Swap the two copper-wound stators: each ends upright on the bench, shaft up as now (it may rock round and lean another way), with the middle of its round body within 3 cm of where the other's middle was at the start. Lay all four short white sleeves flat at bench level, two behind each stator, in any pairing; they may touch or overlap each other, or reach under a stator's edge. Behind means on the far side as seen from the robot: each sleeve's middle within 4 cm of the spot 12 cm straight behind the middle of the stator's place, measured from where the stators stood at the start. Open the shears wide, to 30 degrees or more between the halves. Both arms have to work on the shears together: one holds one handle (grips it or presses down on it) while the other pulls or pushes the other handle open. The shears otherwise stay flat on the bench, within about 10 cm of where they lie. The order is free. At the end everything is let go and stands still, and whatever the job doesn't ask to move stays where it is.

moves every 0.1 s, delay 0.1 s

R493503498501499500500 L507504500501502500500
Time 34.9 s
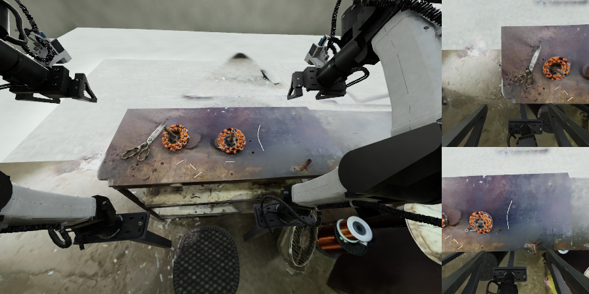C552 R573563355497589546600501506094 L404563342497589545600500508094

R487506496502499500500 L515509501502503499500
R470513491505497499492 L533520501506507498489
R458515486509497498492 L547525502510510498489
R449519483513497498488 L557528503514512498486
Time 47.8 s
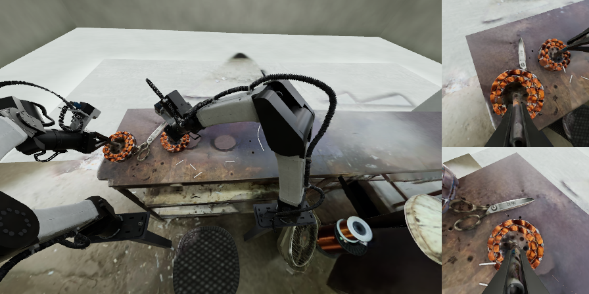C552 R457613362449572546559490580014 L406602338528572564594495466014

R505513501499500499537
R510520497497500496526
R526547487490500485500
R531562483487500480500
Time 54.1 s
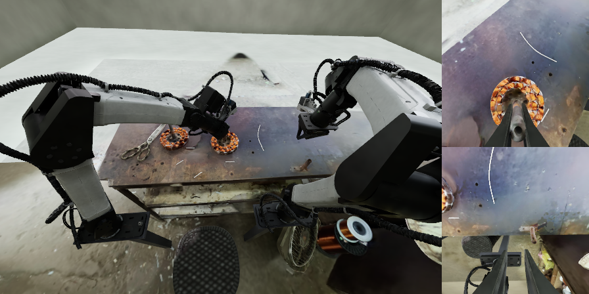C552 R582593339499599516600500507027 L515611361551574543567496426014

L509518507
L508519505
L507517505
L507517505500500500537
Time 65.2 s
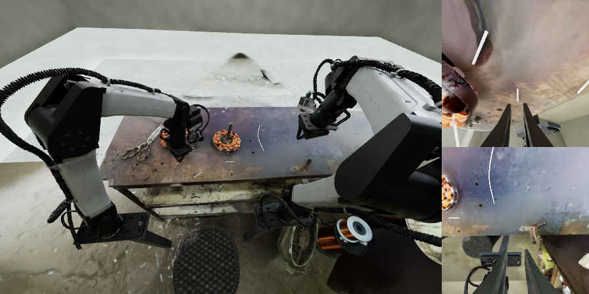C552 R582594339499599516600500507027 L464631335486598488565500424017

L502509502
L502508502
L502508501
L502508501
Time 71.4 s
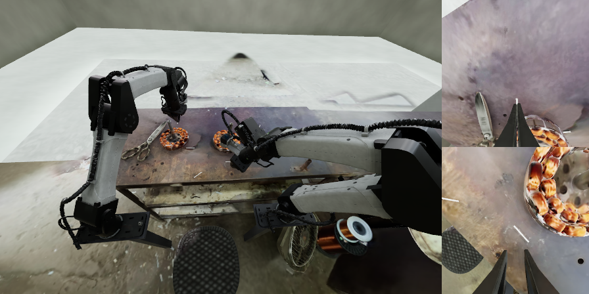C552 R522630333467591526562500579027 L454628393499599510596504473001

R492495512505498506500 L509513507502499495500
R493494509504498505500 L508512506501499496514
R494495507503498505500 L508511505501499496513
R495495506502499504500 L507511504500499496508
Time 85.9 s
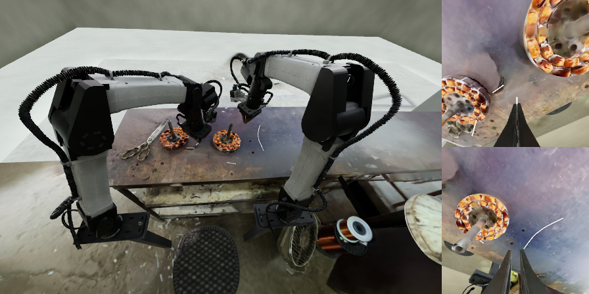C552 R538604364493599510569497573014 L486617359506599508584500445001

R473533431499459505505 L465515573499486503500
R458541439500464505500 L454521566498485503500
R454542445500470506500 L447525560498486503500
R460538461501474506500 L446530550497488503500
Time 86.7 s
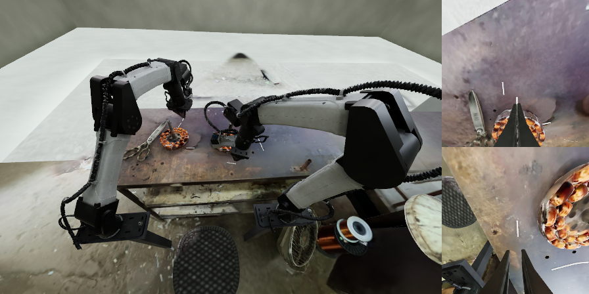C552 R523622336487599505519497598018 L461621394504599513597499474001

R492525504497496503500 L489542505
R495520500496497502500 L493540504
R498516497495498502500 L494537505
R499514495495499502500 L496529507
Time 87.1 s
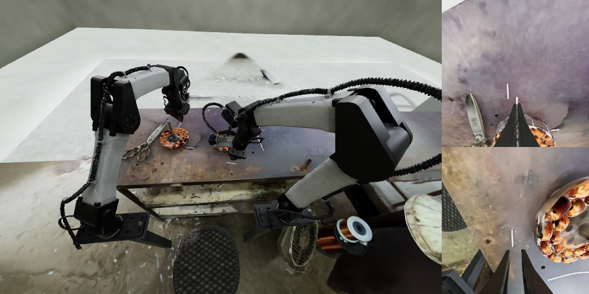C552 R521625338486599507516495599018 L459627392503599510597500475001

R500514493494499501500 L497522509
R500514493494499501500 L497518509503501501514
R500514492494499501500 L496517508502501501513
R501512493495499501500 L495517506501500501508
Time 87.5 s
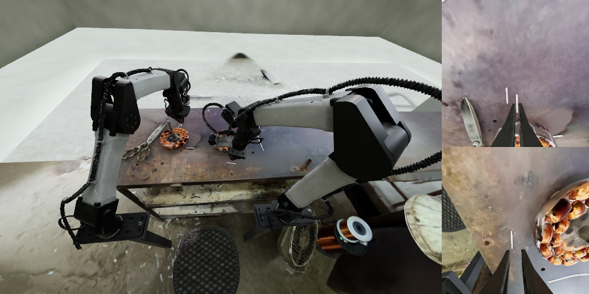C552 R521627338485599505516498599018 L459630392503599511597500475013

R500506496497499501500 L495515507
R499502499 L496514505
L496512503
L496511501
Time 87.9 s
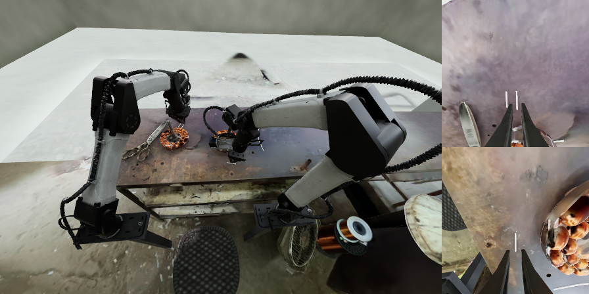C552 R521629337484599502515500599018 L460631394504599513597500475013

L496510500
L496507499
L497503499
hold
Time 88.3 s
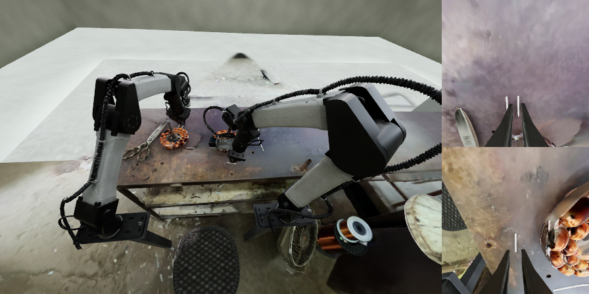C552 R521629337484599502515500599018 L459634394503599512597500475013

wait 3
R501506499 L500495500
R501512499 L500490500
R501515498 L500480500
R501515500 L501471501
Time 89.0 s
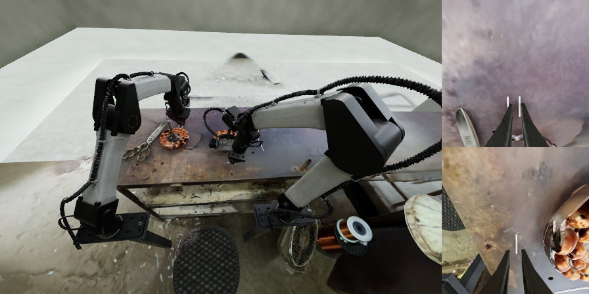C552 R522632336485599501515501599018 L459633394503599512597500475013

R499511502 L501464500
R498508503 L500463497
R498507503 L499472493
R498508503 L498481491496500501500
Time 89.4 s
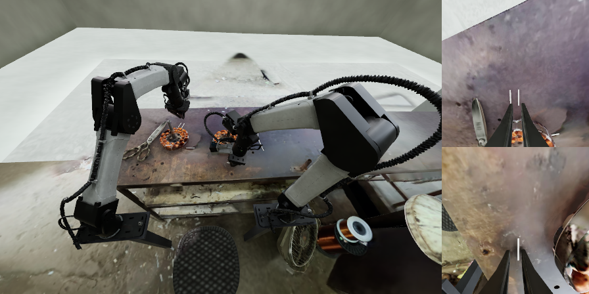C552 R522634335485599501515502599018 L459622397504598517597500475013

R498510502 L497492489495500501500
R499512502 L498496491496500501500
R499512502 L499496493497500501500
R498512502 L499496495
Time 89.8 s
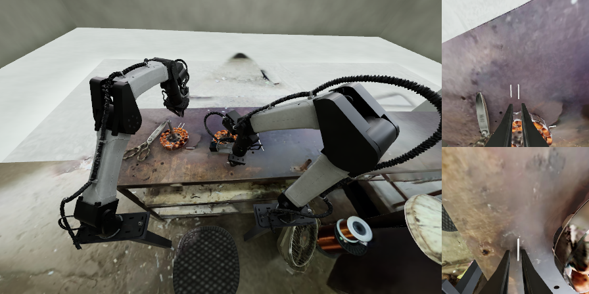C552 R522634335485599501515501599018 L459621396504599514597500475013

R499511502501501500495 L499496495
R499511502501501500495 L500496496
R499511501501501500493 L500496497
R500511499500501500494 L500496498
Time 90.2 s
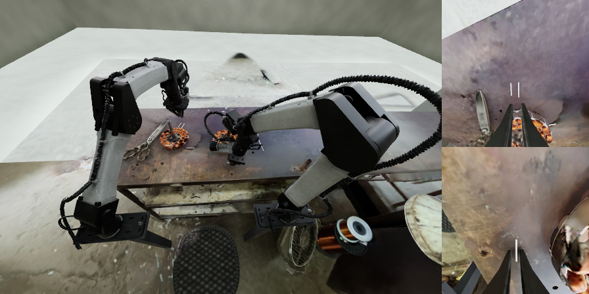C552 R522634336484599502515500599013 L459620395503599513597500475013

R500511498500501499495 L500498499
R501510497499501499495
R502510497499501499495
R502510497
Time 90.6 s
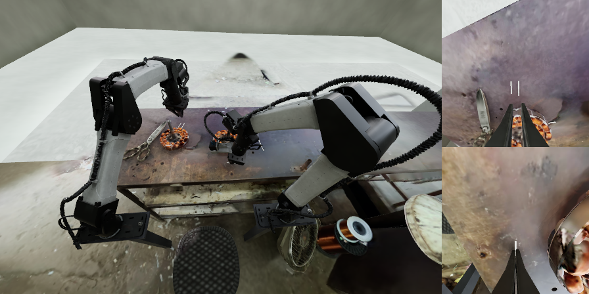C552 R521634337483598503515500599001 L459620394503599512597500475013

R503503497
R503496497
R502486497499501498506
R502476498
R502470498
R500466501
R500470500
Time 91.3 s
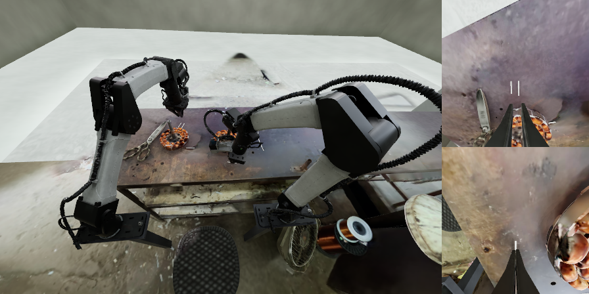C552 R521631336484599501515501599001 L459620394503599512597500475013

R501476499
R502482498
R501484499
R500484501
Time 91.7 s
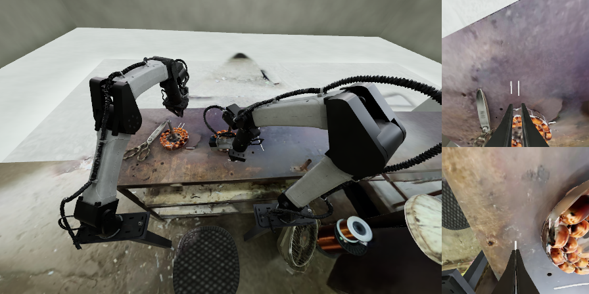C552 R522628336485599500515502599001 L459620394503599512597500475013

R499484502
R499484503503501501500
R499485503503501501500
R499487502
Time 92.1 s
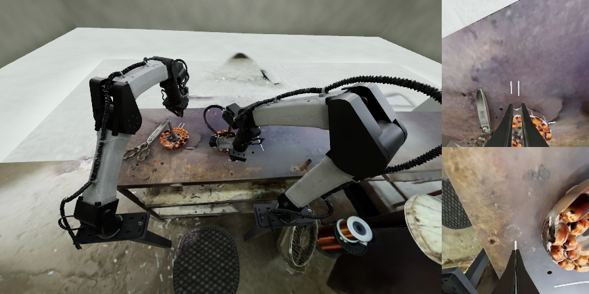C552 R522626336484599500515502599001 L459620394503599512597500475013

R500493501
hold
hold
hold
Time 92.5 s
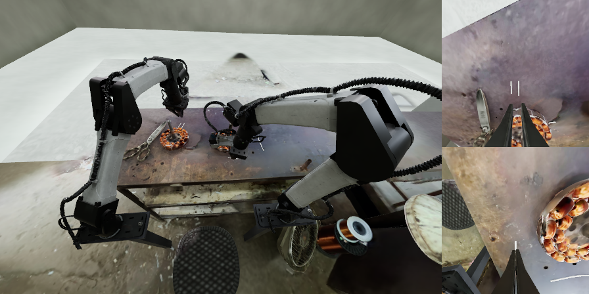C552 R522624336484599502516501599001 L459620394503599512597500475013

hold
hold
hold
hold
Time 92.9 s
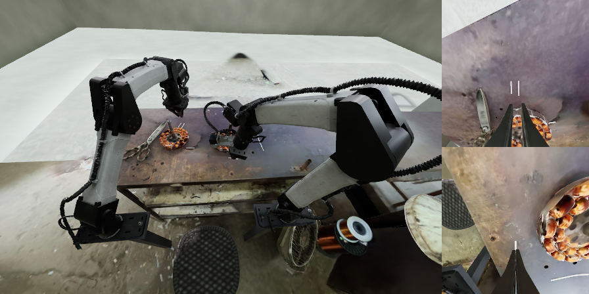C552 R522624336484599502516501599001 L459620394503599512597500475013

hold
R500491501500503500500 L496496498
R500482502499507501500 L492493496
R506466514497516502500 L482489490500501500500
R512454524495522502500 L472484484
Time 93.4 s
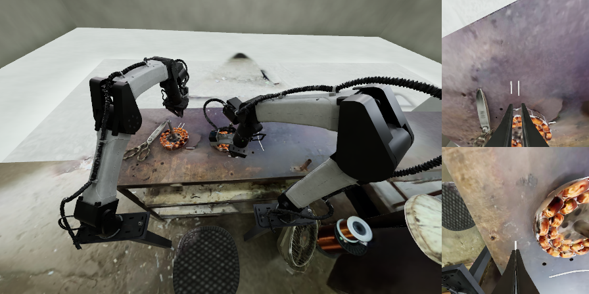C552 R521620338484599503520500598001 L458621394502599511597500475013

R521451540493526503500 L460474478503502499509
R526458545490526502500 L455463478507503497509
R521481551485529502500 L451463470508505497511
R512497554482531504500 L450469465508506497507
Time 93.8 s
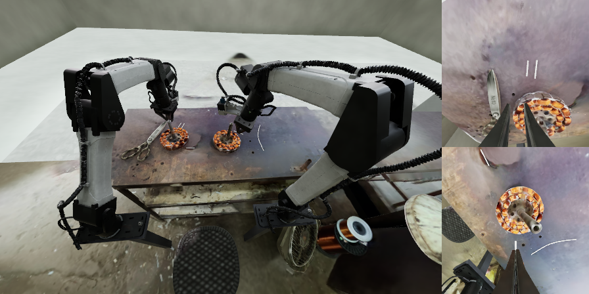C552 R528600359482598511550499587001 L442617384501600508597501475025

R495519554483531506500 L456485457507507497510
R482534554485531507500 L464496454507508496507
R472547548487527506500 L476506458507508496507
R466552548489525506500 L484511466508508495500
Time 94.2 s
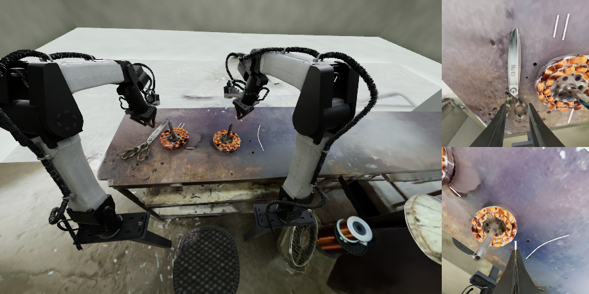C552 R527607379482598505574510567001 L426616366500600508596502472036

R466552544492523506500 L491516479508507495506
R465549541494522507500 L495520487508506495505
R470543528496519507500 L500514498508505495500
R475539517497516507500 L504508503508504496500
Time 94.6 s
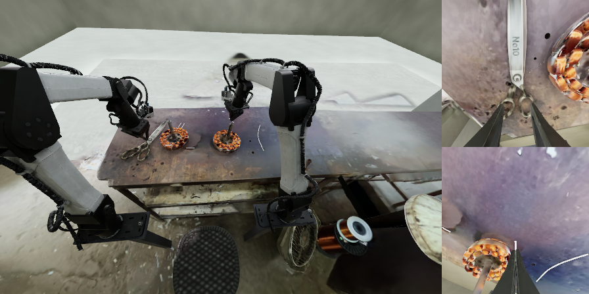C552 R521619390482598502586514549001 L422624358501600508595502469042

R482533507498510506500 L506499507508503496500
R486532501498505505500 L506496505506502496500
R488534496497502504500 L506494501505502496500
R489532494497500503500 L506495499504502496500
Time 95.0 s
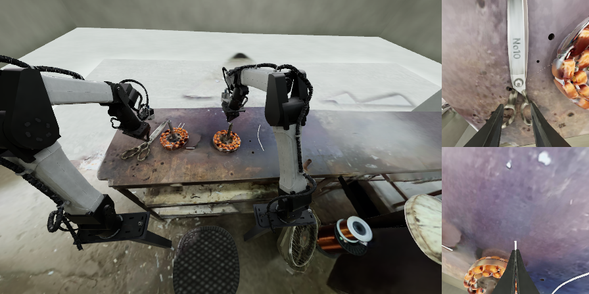C552 R519626393480598505591516539001 L422626360501599512594503467043

R489526495498499503500 L506495498503502496500
R489522496498499503500 L506494498503502496500
R490519496498499503514 L505494499503501496500
R491518496497499503513 L504496500502501497500
